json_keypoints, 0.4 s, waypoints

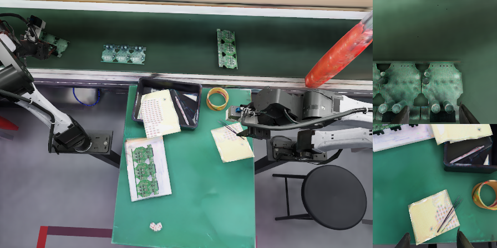R 30 -149 202, 2 56 -83, 100 -3 0, 47. L 385 591 59, 61 -24 -76, -36 -93 0, 50. Camera -198 13 962, 29 1 -96, 4 -100 0
{"right": {"points": [27.3, -216.0, 301.4, -3.9, -147.8, 201.9, 63.1, -150.1, 201.9]}, "left": {"points": [311.7, 619.6, 149.7, 371.9, 558.5, 58.7, 397.5, 624.1, 58.8]}}

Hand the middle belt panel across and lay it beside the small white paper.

{"right": {"points": [27.2, -216.1, 301.5, -4.1, -147.9, 202.0, 63.1, -150.2, 202.0]}, "left": {"points": [313.7, 614.2, 135.2, 370.1, 551.6, 42.7, 395.5, 617.5, 40.6]}}
